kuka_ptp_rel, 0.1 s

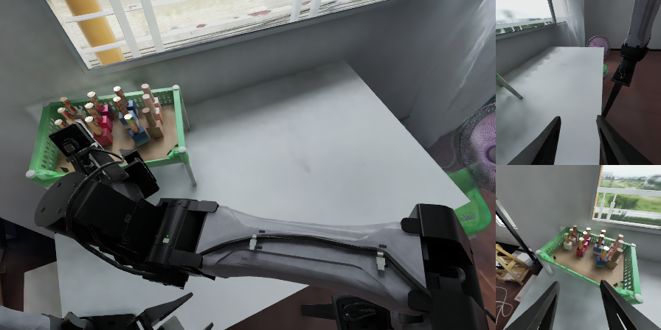R joints 74 114 96 -7 38 14, 250 207 250, 78 52 -35, 56 -83 2, 59. L joints -124 45 20 -21 -63 -40, 26 69 144, 57 -75 -32, -81 -58 -7, 53. Camera 32 -2 622, 48 -6 -87, -7 -100 3

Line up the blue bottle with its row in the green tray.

R: PTP_REL {A1 0.06, A2 0.03, A3 -0.11, A4 0.00, A5 0.04, A6 0.04}
R: GRIP(60.0)
L: GRIP(54.1)
